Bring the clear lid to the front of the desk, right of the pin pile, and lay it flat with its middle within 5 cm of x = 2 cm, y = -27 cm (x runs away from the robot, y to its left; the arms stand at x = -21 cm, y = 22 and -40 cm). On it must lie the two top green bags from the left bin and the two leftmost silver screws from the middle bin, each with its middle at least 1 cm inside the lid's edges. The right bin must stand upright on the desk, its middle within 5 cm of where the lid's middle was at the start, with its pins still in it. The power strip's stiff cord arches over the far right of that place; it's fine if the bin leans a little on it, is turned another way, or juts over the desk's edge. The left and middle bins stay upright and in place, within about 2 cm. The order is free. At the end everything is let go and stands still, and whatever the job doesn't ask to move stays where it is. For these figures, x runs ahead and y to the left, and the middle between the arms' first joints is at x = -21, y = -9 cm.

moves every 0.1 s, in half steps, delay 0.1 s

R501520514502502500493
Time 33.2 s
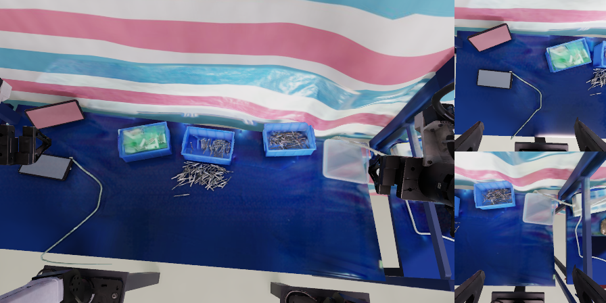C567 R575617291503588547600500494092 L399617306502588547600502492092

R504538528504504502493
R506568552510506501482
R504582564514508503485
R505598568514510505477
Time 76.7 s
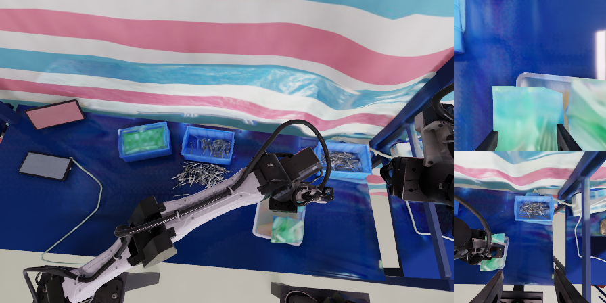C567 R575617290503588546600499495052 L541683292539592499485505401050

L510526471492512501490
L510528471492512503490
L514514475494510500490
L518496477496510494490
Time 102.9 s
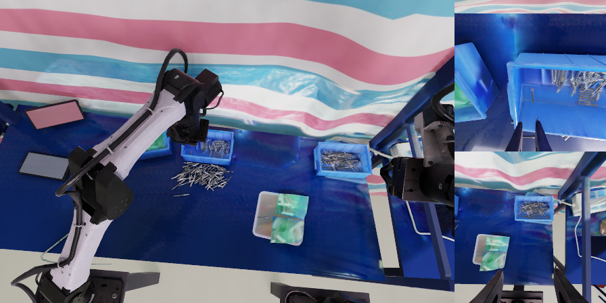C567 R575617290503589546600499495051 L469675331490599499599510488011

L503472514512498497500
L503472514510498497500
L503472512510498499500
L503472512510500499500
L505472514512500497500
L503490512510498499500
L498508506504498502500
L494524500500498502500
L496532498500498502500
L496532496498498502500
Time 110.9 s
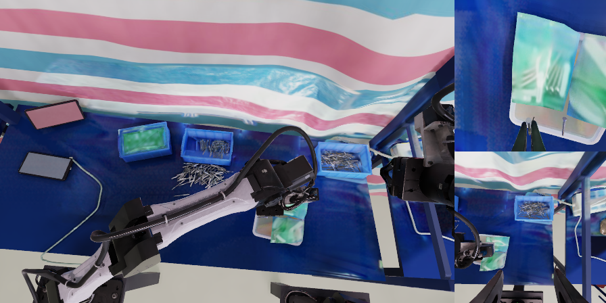C567 R575617290503589546600499495051 L528683292522597509499510400003

L500538474490510499498
L500524476492508499498
L500514476492508499498
L502506476492508499498
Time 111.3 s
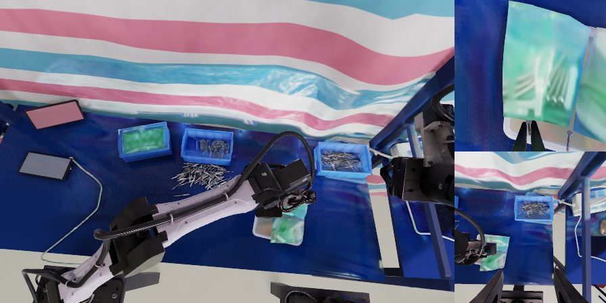C567 R575617290503589546600499495051 L528688292522597509498509400003

L502504478492508499498
L502504478492508499498
L502502478492508499498
L502502478492508499498
L502502478492508499498
L502502478492508499498
L502502478492508499498
L502502478492508499498
L503502480494506498498
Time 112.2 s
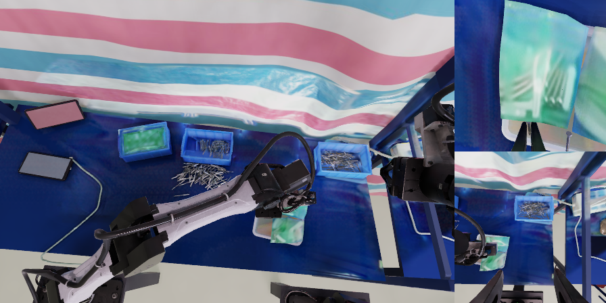C567 R575617290503589546600499495051 L528688291522597508497509400003

L501502484494504498498
L499502486494504500498
L499502486
L501502486
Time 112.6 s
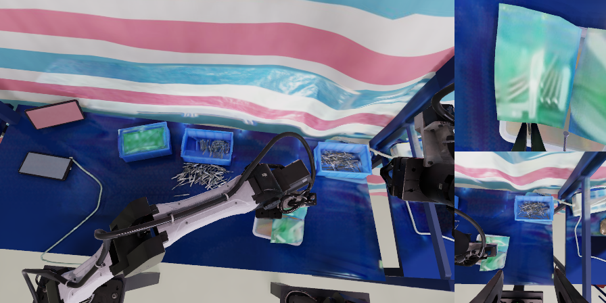C567 R575617290503589546600499495051 L528688290523597507495508400003

L501502488
L501502488
L501502488
L501502488
L499502488
L499502488
L499502488
L499502488
L499502488
L499502490496500498516
L501502490496500498516
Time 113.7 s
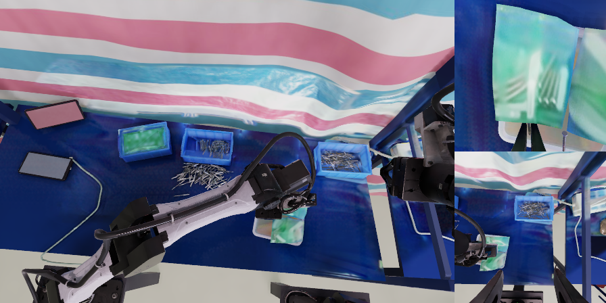C567 R575617290503589546600499495051 L528688290523597506495507400005

L499500492498500500511
L502494498
L502494500
L500494502
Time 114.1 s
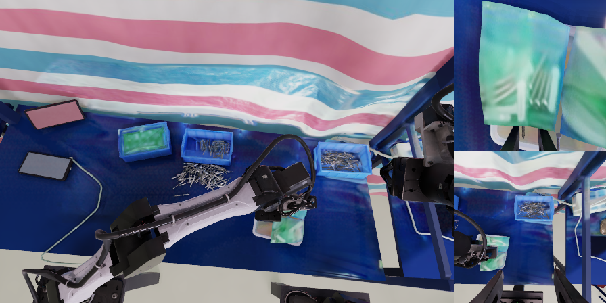C567 R575617290503589546600499495051 L528689288523597504494505400017

L500470506504498494500
L500446506505498490500
L502414506505498490500
L505380510507498487500
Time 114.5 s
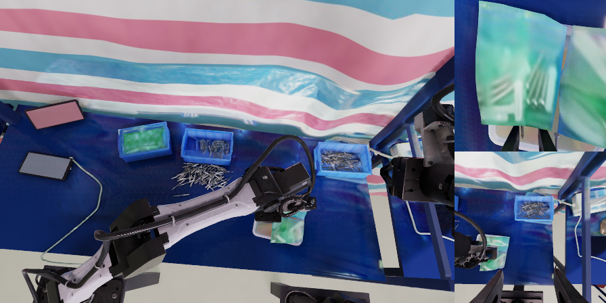C567 R575617290503589546600499495051 L527689287522598503493504400017

L489352519511486481505
L474338526512472475505
L418354528510450477511
L374384531511434481509
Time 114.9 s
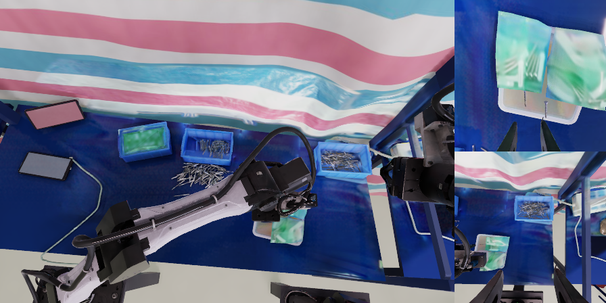C567 R575617290503589546600499495051 L523675286524597504498505400024

L342410541509420487513
L333420545507414489509
L337424545509412489513
L339424545511410487509
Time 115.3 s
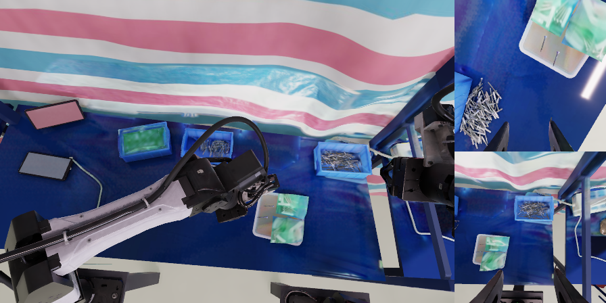C567 R575617290503589546600499495051 L499664287525596513532504405041

L339426543513414487507
L334430541513420487500
L330434538511428489500
L330436534511434491500
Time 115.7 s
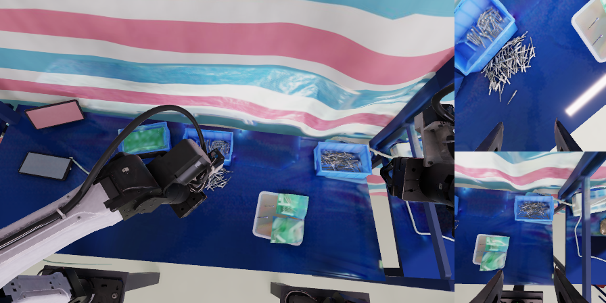C567 R575617290503589546600499495051 L474655291522595524566503425050

L332438530513438491494
L333440527514442493494
L331444526514444493494
L335446523512446493500
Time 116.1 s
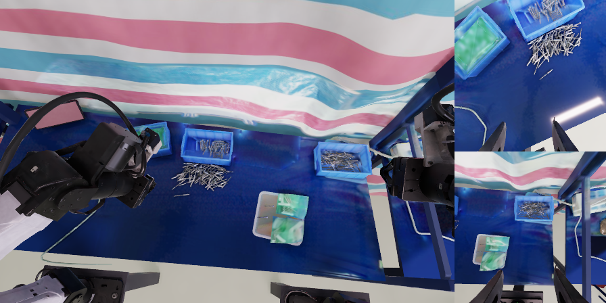C567 R575617290503589546600499495051 L447646295517593532587501450045

L363456515510456495500
L392462509508468495500
L438470506508484497500
L470474504510494497500
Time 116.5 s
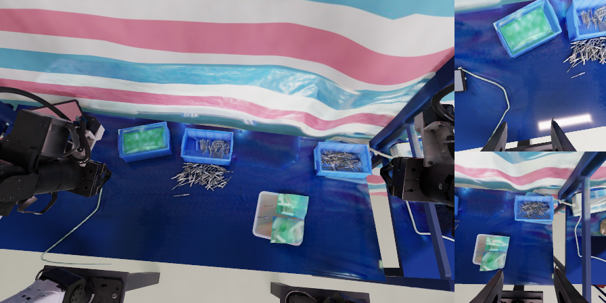C567 R575617290503589546600499495051 L425642298510593536597500474043

L488472505512500499500
L490472505512498499500
L488474505512498499500
L488472505512496499500
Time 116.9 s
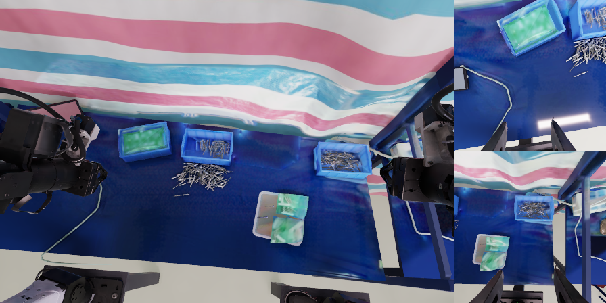C567 R575617290503589546600499495051 L424642298510593535596500474043

L488474505512496499500
L488474505512496499500
L488472505512496499500
L488472505512496499500
L488474505512496499500
L488472505512496499500
L486474505512496499500
L486472505512496499500
L486472505512496499500
L488472505512496499500
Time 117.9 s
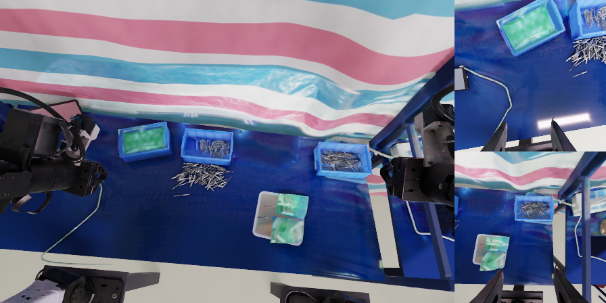C567 R575617290503589546600499495051 L424642298510593535596499473043

L488474505512496499500
L488472505512496499500
L488474505512496499500
L488474505512496499500
